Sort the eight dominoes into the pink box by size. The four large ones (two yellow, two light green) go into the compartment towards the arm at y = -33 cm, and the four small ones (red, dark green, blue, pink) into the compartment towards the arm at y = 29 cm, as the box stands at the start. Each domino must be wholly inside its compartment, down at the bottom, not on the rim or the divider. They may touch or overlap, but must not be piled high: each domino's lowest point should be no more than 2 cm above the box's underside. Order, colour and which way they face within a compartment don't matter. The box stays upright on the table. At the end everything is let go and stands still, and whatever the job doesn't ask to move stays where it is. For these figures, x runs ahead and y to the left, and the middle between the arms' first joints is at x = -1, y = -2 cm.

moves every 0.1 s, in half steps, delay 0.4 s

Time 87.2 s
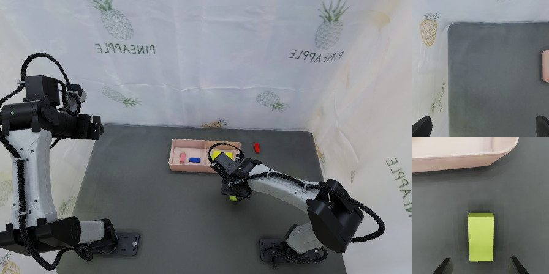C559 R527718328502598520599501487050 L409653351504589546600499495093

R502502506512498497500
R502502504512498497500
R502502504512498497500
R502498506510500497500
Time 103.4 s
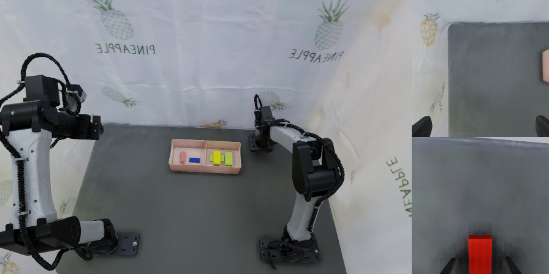C559 R556727378498597525600501505041 L409653351504589546600499495093

hold
R500500498500498500460
R500500498500498500460
R500500500500498500482
R500500500500500500483
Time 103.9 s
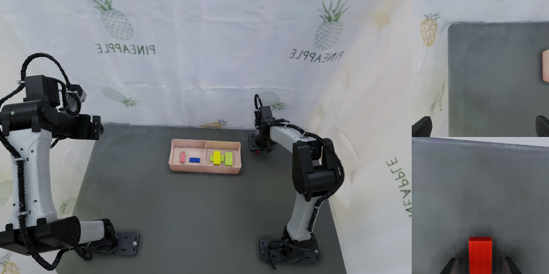C559 R556727378498597525600501505041 L409653351504589546600499495093

R500500500500500500483
hold
R500478500
R500456500
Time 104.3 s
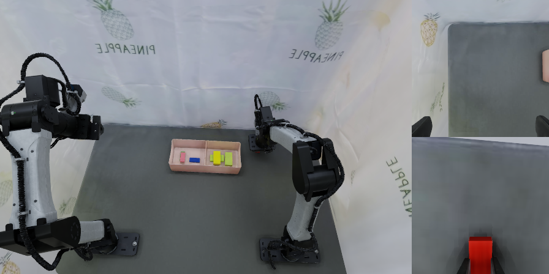C559 R556727378498597525600501505018 L409653351504589546600499495093

R500456500
R500458502
R500460506
R499460508
R499460510
R499460510
R499462510506500502490
R499470508
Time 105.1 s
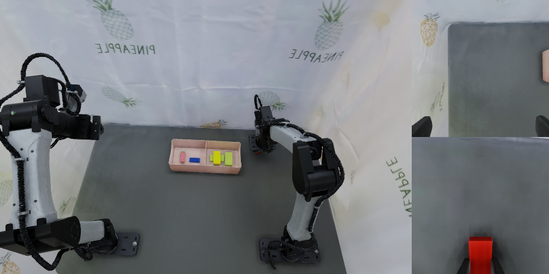C559 R556727377498597523600500505018 L409653351504589546600499495093

R498484504
hold
R502504496
R500504498
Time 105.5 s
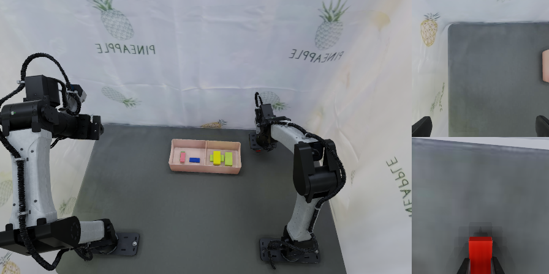C559 R556721379498597525600501505018 L409653351504589546600499495093

R500504500
R500504500
hold
hold
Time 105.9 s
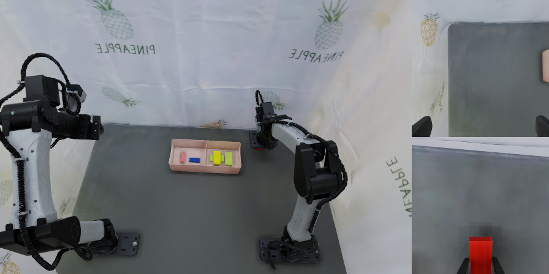C559 R556721378498597525600501505018 L409653351504589546600499495093

R500504498
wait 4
R500504498
R500504498
hold
hold
R488468495
R473432492496502500490
R460410475490504497490
R445398460488506495490
R435418457490508495490
R437440459491510493490
R437462469495512492490
R436474477498514494490
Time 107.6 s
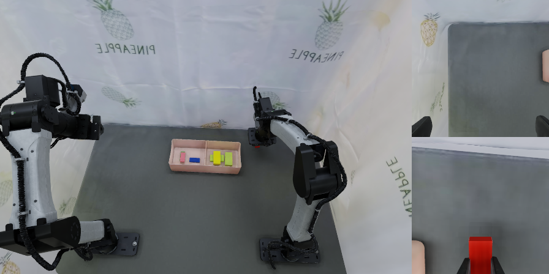C559 R550712378497597523600502506018 L409653351504589546600499495093

R432486479498514494490
R430494479496514494490
R430506479493514492490
R432514477491514491490
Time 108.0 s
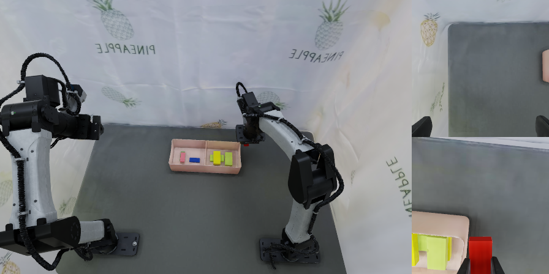C559 R537704372497598520600502506018 L409653351504589546600499495093

R432516475491514489490
R432512475493514488490
R432512477495514488490
R434512477495514488490
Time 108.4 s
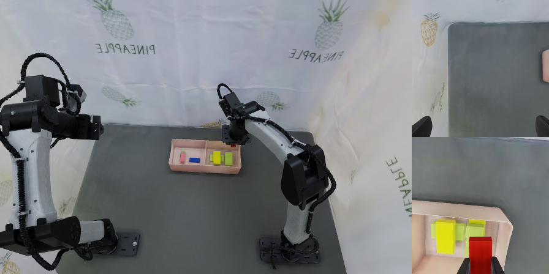C559 R523702369496598519600503504018 L409653351504589546600499495093

R434514479495514490490
R433516483495514490490
R433520491500512494490
R432526499502512496490
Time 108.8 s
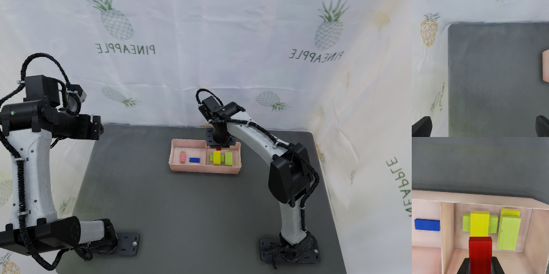C559 R509702365497598518600502502018 L409653351504589546600499495093

R438542501504512498490
R440554506506512500490
R460570505504510496490
R473572508504508496490
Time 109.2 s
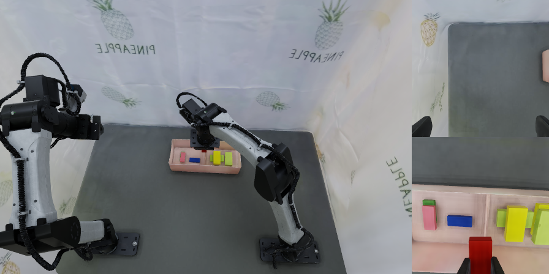C559 R495702363496598518600504500018 L409653351504589546600499495093

R485570509504508494490
R497558508504506494490
R500558504501506492490
R502556502501504492490
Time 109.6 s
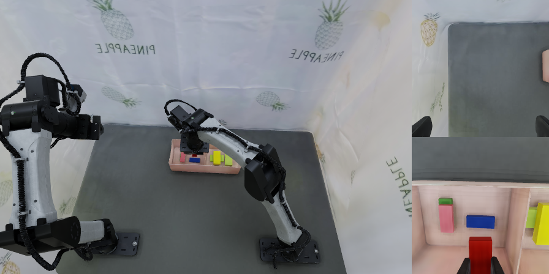C559 R488709362496598517600505498018 L409653351504589546600499495093

R504556502501504492490
R504556502501504490490
R504552502501504490490
R504550502501502492490
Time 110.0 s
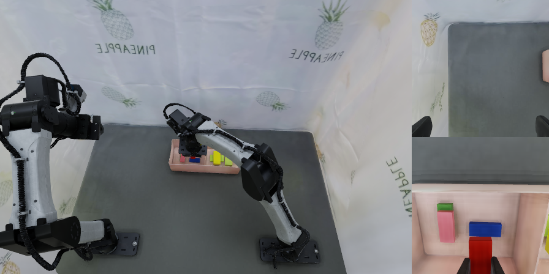C559 R488713362496598517600505496018 L409653351504589546600499495093

R506552500501502490490
R506552500501502490490
R504542502501502492490
R504538502501502492490
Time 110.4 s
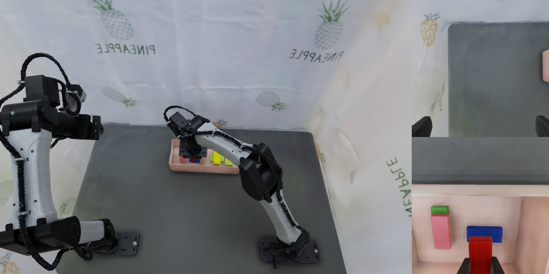C559 R488716362496599516600504496018 L409653351504589546600499495093

R504536502501502492490
R504536500501502490490
R506536500501502490490
R506536500501502490490
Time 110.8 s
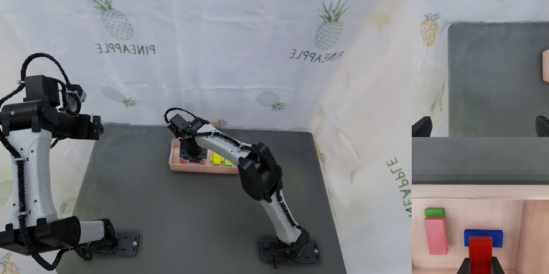C559 R488718362497599516600504496018 L409653351504589546600499495093

R506530500499502492490
R504518500
R502504502
hold
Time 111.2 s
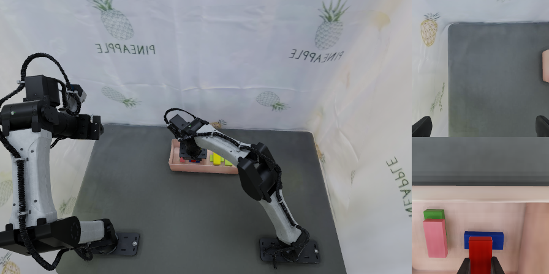C559 R488721362498599516600502496018 L409653351504589546600499495093

hold
R500496500500500500514
R500496500500500500507
R500470500500500500505
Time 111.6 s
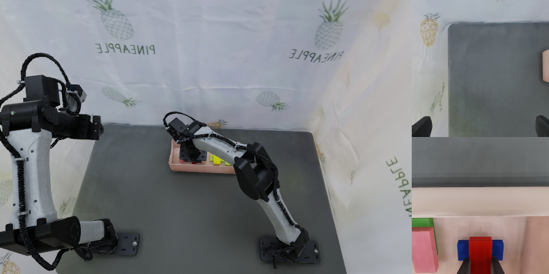C559 R489723362501599516600500495018 L409653351504589546600499495093

R500444500
R508420497502500498500
R519404493501500492500
R533390491510500493500
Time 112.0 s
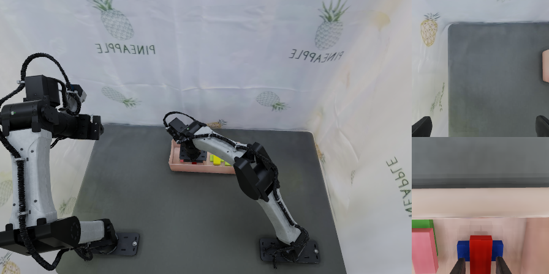C559 R489723362501599516600500495025 L409653351504589546600499495093

R538372497518500497500
R556360498526500504514
R568350499531500508514
R582372492527498506522
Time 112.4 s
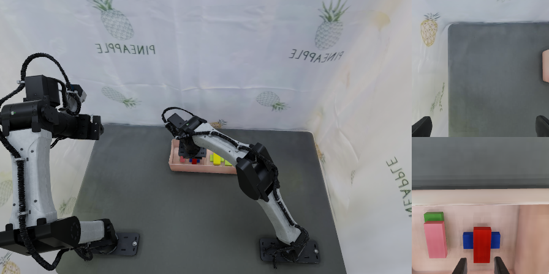C559 R489715363503598518600498495025 L409653351504589546600499495093

R578396496525498506515
R580424498518498503521
R578436500518498501514
R550446504514496503507
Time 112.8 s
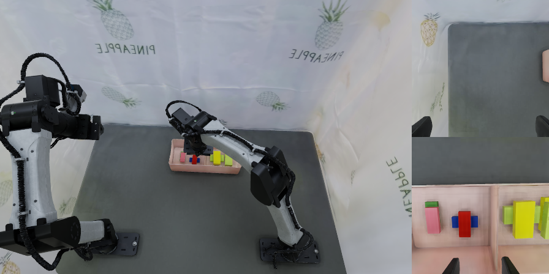C559 R497698360502596528600500495045 L409653351504589546600499495093

R546444503514496503515
R544446503514494505514
R552450498514496503508
R540452501512496505500
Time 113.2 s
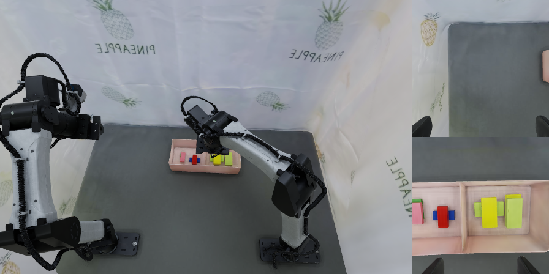C559 R509692358503594533600498494065 L409653351504589546600499495093

R533454506514496505515
R528460504512496505514
R530466504510498503508
R528462504512498505500
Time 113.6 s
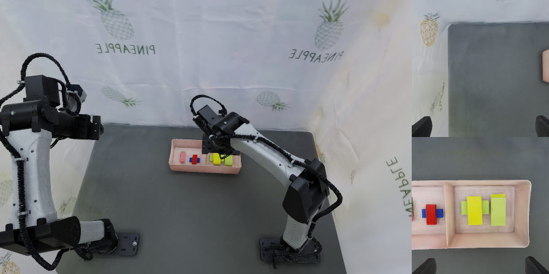C559 R515688357503594535600498495080 L409653351504589546600499495093

R527462506512498505500
R526462504512498505500
R525462506512498505500
R523464506510498505500
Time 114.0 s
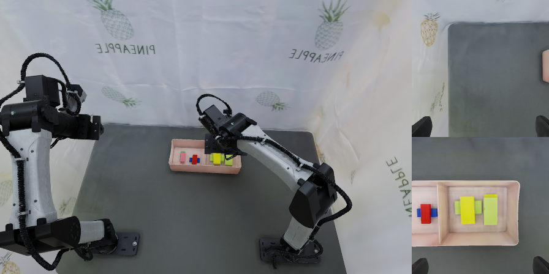C559 R518687356503593536600498495093 L409653351504589546600499495093

R519466507510498505500
R513468507510498505500
R510470505510498505500
R508470505510498505500
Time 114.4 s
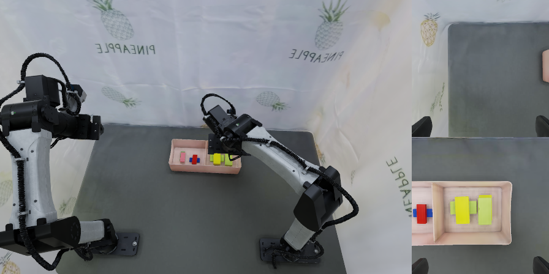C559 R521686356503593537600498496093 L409653351504589546600499495093

R508468505510498505500
R509468507510498505500
R506470506508498505500
R504482506
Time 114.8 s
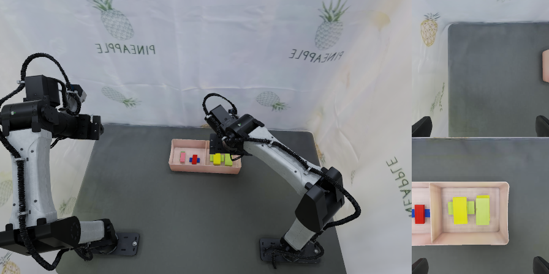C559 R521686356504593537600498495093 L409653351504589546600499495093

R502496504
hold
hold
hold
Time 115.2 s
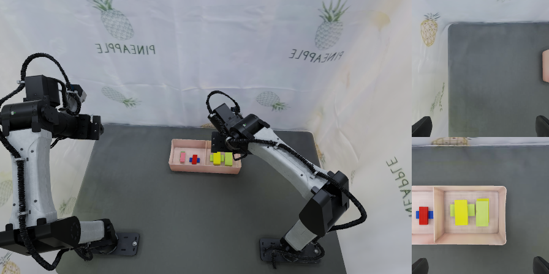C559 R522682356501591541600501496093 L409653351504589546600499495093

hold
hold
hold
hold
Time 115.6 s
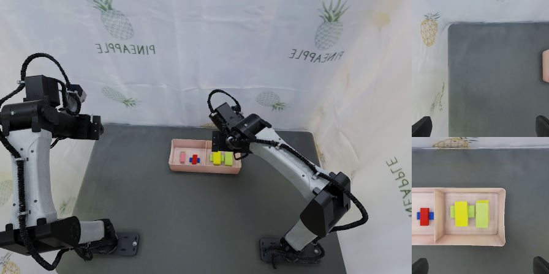C559 R522682357501591542600501497093 L409653351504589546600499495093

hold
hold
hold
hold
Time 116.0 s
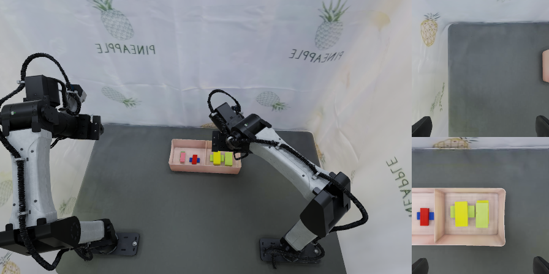C559 R523682357501591542600501497093 L409653351504589546600499495093

hold
hold
hold
hold
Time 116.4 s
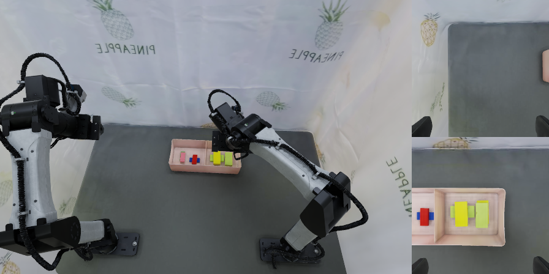C559 R523682357501591542600501497093 L409653351504589546600499495093

done
